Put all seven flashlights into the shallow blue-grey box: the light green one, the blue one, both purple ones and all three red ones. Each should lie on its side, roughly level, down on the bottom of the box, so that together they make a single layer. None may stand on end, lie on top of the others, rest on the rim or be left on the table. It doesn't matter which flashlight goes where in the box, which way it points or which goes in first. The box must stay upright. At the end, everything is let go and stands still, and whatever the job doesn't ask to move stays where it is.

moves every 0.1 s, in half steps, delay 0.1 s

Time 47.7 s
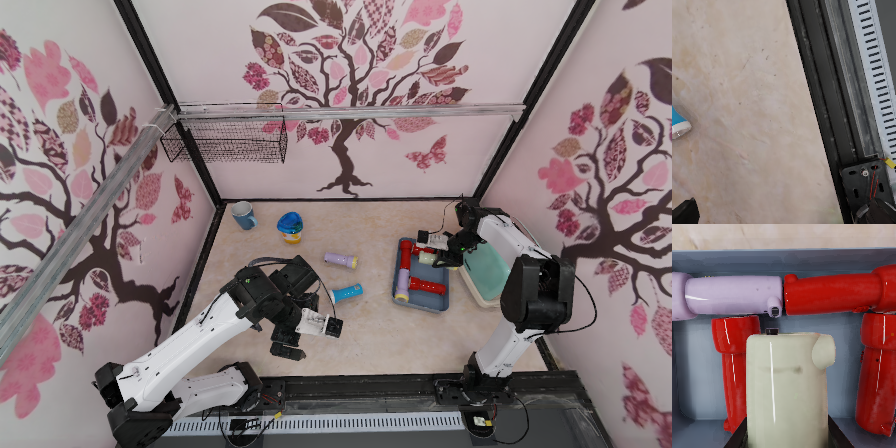C550 R582687370469595508527501596037 L484662305534594498475507403093

R501504503
R501504503
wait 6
R494520506
R487538508
R485560508
R487574508
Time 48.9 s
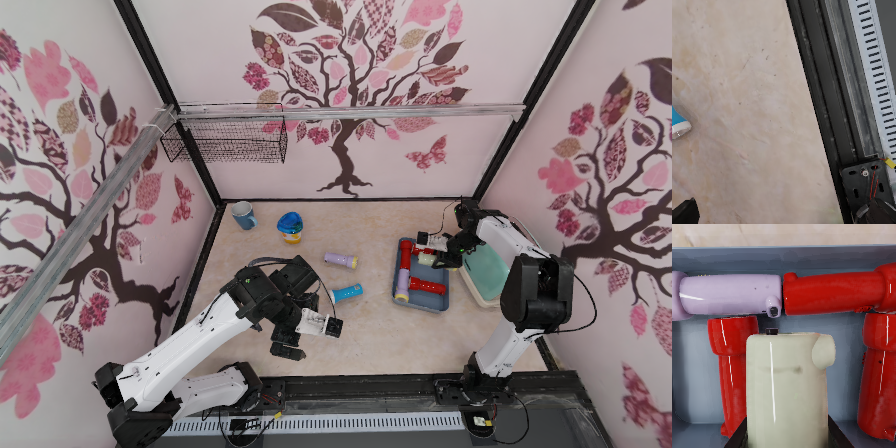C550 R582690370469595508527501596037 L484662305534594498475507403093

R488576511
R489572513
R490564516506502500490
R490558516506502500490
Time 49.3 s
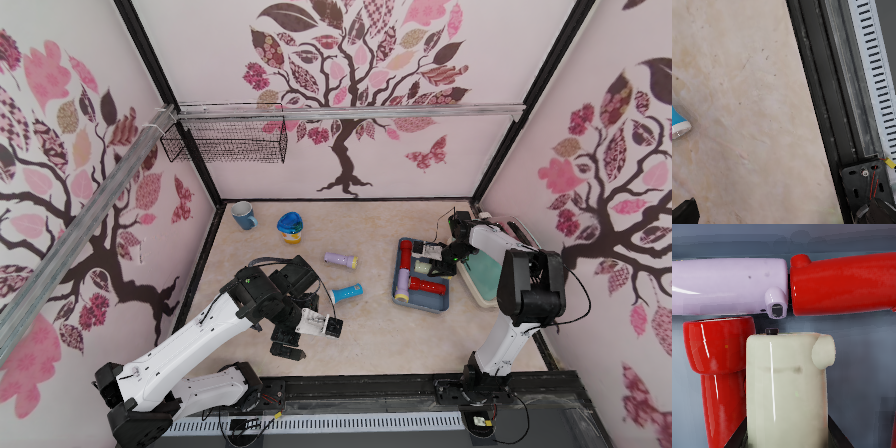C550 R581701369469595506528504596037 L484662305534594498475507403093

R494556513
R494560511
R497556509
R499558504
